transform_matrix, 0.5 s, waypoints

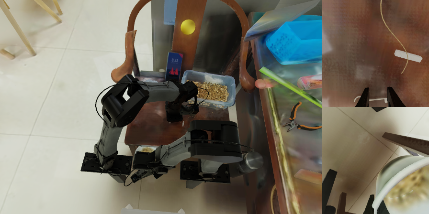R 22 15 -52, 17 17 -97, 75 61 24, 5. L 234 -60 13, 0 -1 -100, -98 -20 0, 24. Camera -174 -16 847, 49 2 -87, 8 -100 2
right matrix: -0.635 0.753 0.172 0.022 0.772 0.611 0.174 0.015 0.026 0.243 -0.970 -0.052; gripper: 0.005
left matrix: 0.197 -0.980 0.002 0.234 -0.980 -0.197 -0.008 -0.060 0.009 0.000 -1.000 0.013; gripper: 0.024

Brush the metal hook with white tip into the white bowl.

right matrix: -0.635 0.755 0.164 0.020 0.772 0.617 0.150 0.006 0.012 0.222 -0.975 -0.057; gripper: 0.000
left matrix: 0.420 -0.908 -0.004 0.225 -0.908 -0.419 -0.007 -0.010 0.005 0.006 -1.000 0.011
